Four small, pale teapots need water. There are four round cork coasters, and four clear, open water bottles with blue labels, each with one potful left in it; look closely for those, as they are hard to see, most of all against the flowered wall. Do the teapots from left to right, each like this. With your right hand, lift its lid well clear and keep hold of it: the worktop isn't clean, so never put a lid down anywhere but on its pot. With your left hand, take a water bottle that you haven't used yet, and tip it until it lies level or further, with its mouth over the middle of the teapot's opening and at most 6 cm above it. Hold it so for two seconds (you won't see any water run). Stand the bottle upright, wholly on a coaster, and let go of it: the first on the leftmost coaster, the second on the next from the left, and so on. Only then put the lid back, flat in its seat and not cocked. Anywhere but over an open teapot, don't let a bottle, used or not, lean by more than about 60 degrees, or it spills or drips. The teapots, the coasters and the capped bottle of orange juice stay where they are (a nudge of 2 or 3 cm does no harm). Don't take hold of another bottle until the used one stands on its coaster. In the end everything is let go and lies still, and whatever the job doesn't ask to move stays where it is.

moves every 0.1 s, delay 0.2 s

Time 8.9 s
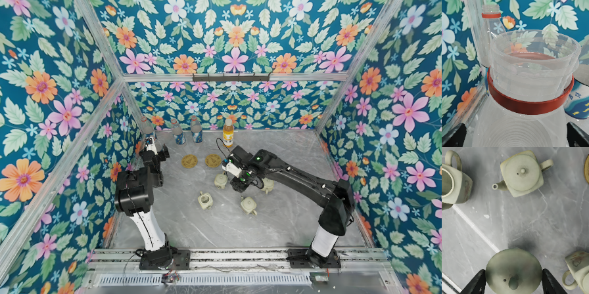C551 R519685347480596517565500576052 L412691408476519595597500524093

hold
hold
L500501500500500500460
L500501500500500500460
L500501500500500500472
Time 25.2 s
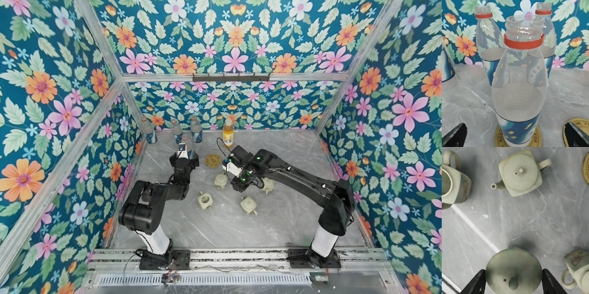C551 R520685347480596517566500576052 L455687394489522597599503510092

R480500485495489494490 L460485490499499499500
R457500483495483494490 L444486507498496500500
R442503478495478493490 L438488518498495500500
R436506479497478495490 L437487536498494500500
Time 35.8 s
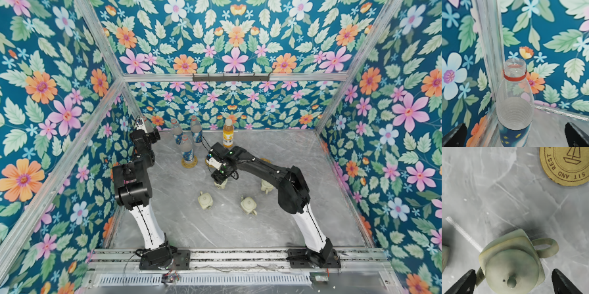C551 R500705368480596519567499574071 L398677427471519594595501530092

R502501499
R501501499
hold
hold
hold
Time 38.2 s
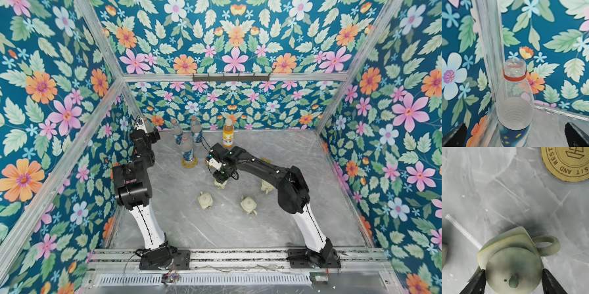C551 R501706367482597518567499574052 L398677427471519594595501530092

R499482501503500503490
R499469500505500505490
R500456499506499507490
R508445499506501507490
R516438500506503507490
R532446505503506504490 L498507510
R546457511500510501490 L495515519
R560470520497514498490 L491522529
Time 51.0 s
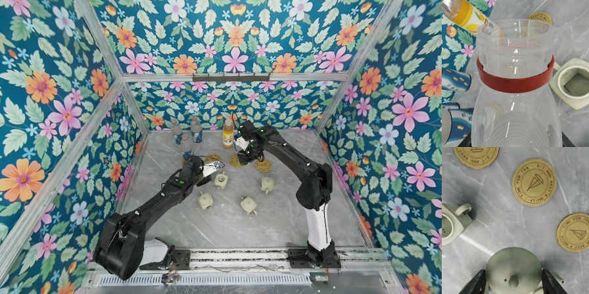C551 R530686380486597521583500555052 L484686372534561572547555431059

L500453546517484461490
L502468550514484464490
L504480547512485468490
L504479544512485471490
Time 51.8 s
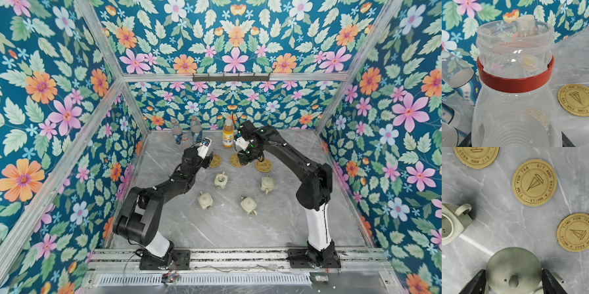C551 R530686380486597521583500555052 L484679396532531590590521461059

L505485527512489481490
L506491526510490483490
L508502522507493487490
L509510518505495491490
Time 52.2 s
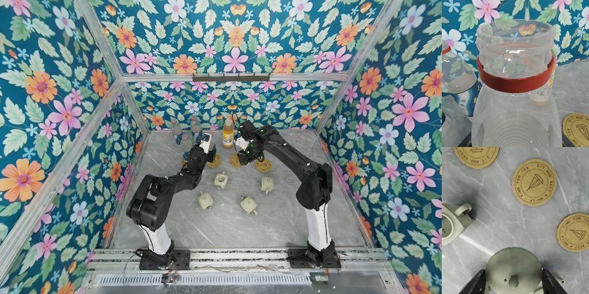C551 R530686380486597521583500555052 L486680404524522595596508474059

L506503511505497494490
L503494506506499495490
L501482504508500496490
L501479504508500496490
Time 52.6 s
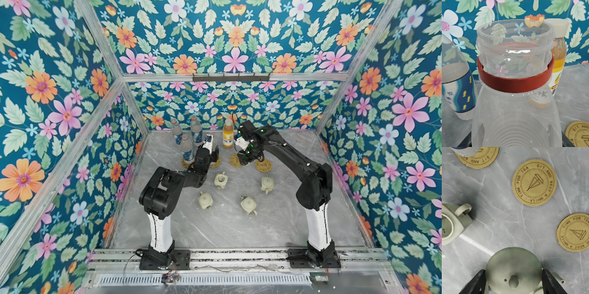C551 R530686380486597521583500555052 L488689409520523595598502479059

L501481503508500497490
L501482503507500497490
L501485502506501498490
L501489501505501498490
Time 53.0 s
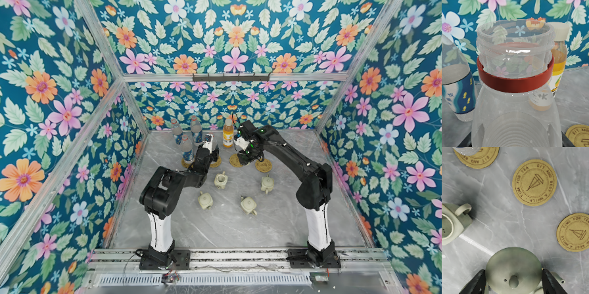C551 R530686380486597521583500555052 L488687409519521596598501480059

L501492501503501499490
L501496500
hold
hold
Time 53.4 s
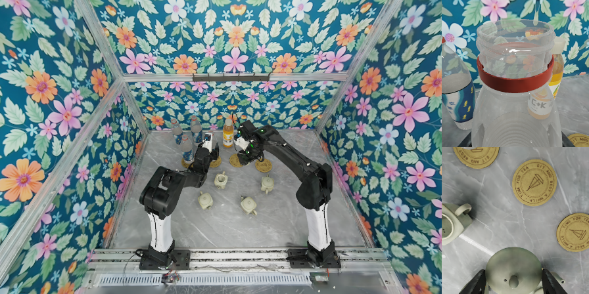C551 R530686380486597521583500555052 L489684410520516597598500480059

hold
L500505500
L500509501498500501490
L500514501497500501490
L501519501496500502490
L500521501496500502490
L500521501496500502490
L500517501497500502490
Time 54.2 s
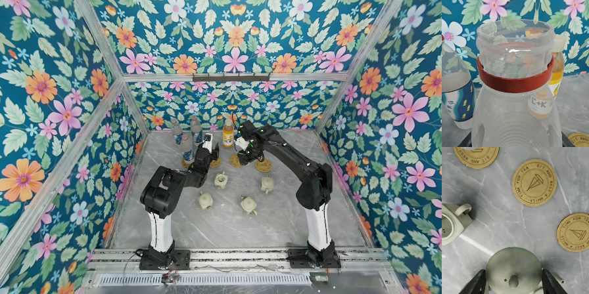C551 R530686380486597521583500555052 L489686410520517597598500480059

L500514500497500502490
L500511500
L500509500
L500509500
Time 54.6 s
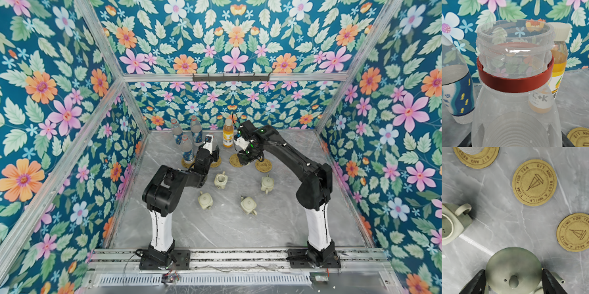C551 R530686380486597521583500555052 L489689410519519596598500480059

L500509500
L500509500
L500508500
L500505500
L500504500
L500504500
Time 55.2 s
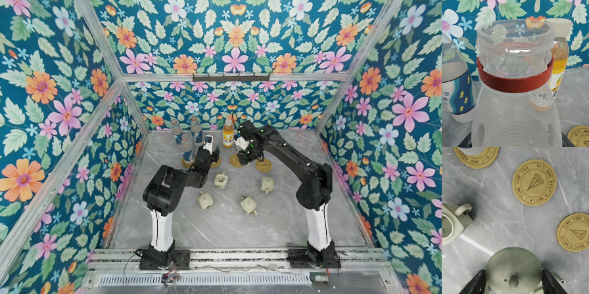C551 R530686380486597521583500555052 L489690410519520596598501480059

L500504500
L500504499
L499503499
L499503499
L500503499
L500503499
L500503499
L500503499
L500503499
L500503499
L500503499
L500503499
L500503499
L500503499
L500503499
L500503499
L500503499499500500534
L500503499499500500534
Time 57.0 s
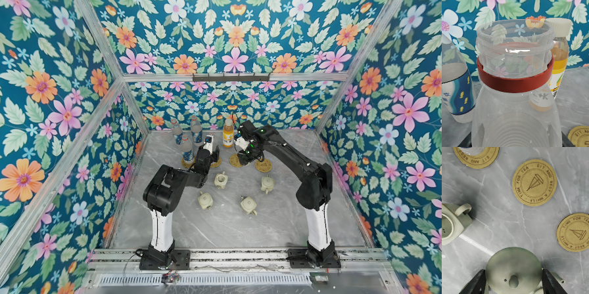C551 R530686380486597521583500555052 L489690410519520596598501480059

L500502500500500500523
hold
L500496500
L500495500
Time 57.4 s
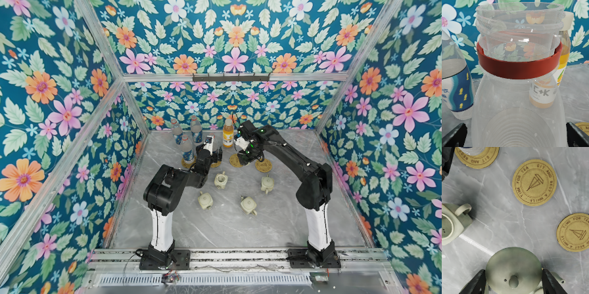C551 R530686380486597521583500555052 L489692410519522596598502480092

L496492484500500499500
L492490469499500500500
L494483450498504500500
L499469442500509499500
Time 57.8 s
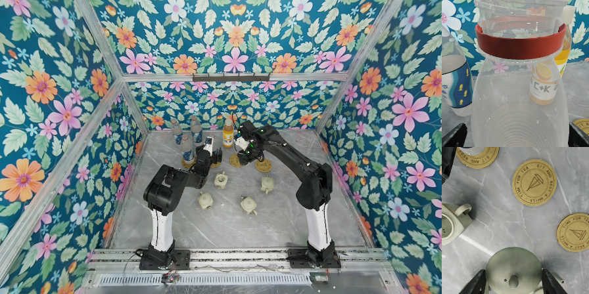C551 R530686380486597521583500555052 L488694408519524595598502480092

L493462447501514498500
L484466454500517499500
L469470469500517499500
L456473479500515500500
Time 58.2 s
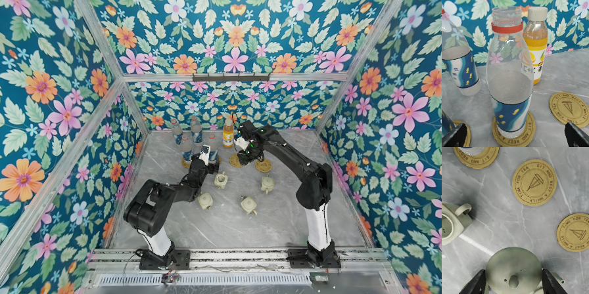C551 R530686380486597521583500555052 L486687390528526593596501471092

R488499490498497498490 L451476491500514500500
R477500480495493496490 L454479496499515500500
R453499474497488497490 L456482504499516500500
R438500472498485499490 L457477512501516500500
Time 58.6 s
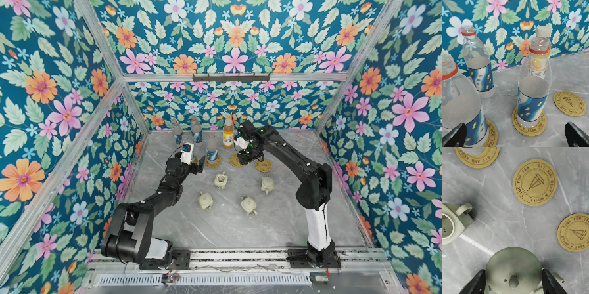C551 R529685379486597521582500557052 L468678386535524591593499464092

R438502477501486501490 L462475518503516500500
R444502485503488503490 L465482520501516500500
R467511486501493500490 L469489521500516500500
R483518487498495497490 L468490523500515500500
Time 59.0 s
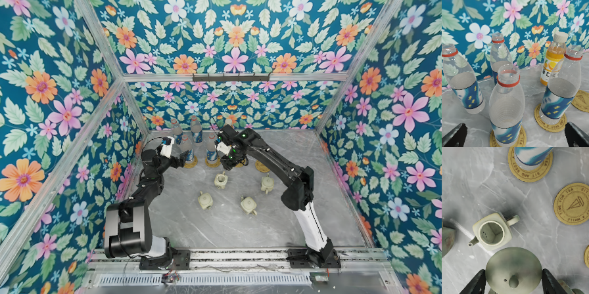C551 R507684371481596519571500570052 L449672392542523588590498457092

R496516491498498497490 L470492527501514500500
R500514496498499497490 L470494530501513500500
R501511499 L474498534502513500500
R500505500 L476501537502512500500
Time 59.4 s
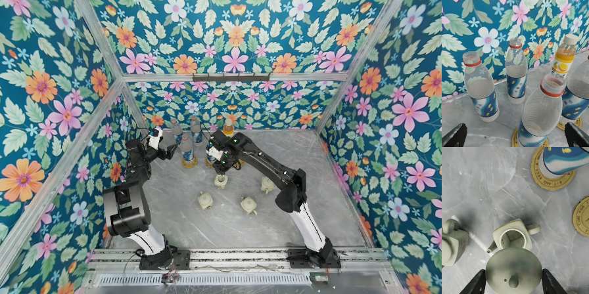C551 R501687368480596518567500574052 L436671402551523583586497449092

R500504500 L481504541503510500500
R500504500 L483504543504508501500
R500504500 L494509538503507501500
R500504500 L503512532501506500500
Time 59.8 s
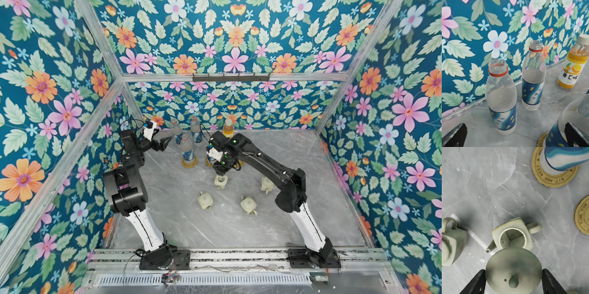C551 R501688367481597517567500574052 L427673417558521579581499441092

R500504500 L506508517500505500500
R500503500 L507501507500504500500
L506495501501504500500
L503492500501503500500
